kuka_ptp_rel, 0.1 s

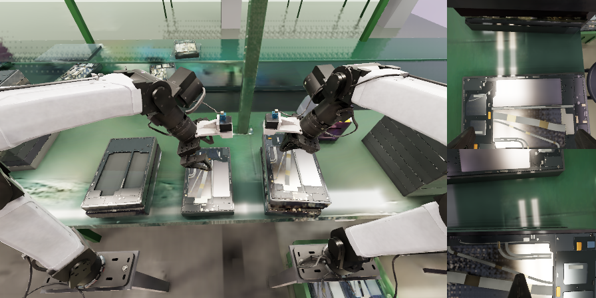R joints 8 83 69 -67 -22 -75, 265 -206 150, 10 39 -92, 99 -10 6, 0. L joints -40 98 81 -53 23 49, 253 12 149, -1 -50 -86, -100 5 -1, 94. Camera -71 -17 557, 64 -3 -77, -3 -100 1

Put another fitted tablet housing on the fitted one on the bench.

R: PTP_REL {A1 -3.30, A2 0.04, A3 0.05, A4 -1.42, A5 -0.21, A6 -3.45}
L: PTP_REL {A1 -1.57, A2 1.89, A3 2.35, A4 0.26, A5 -0.30, A6 -1.47}
L: GRIP(94.3)
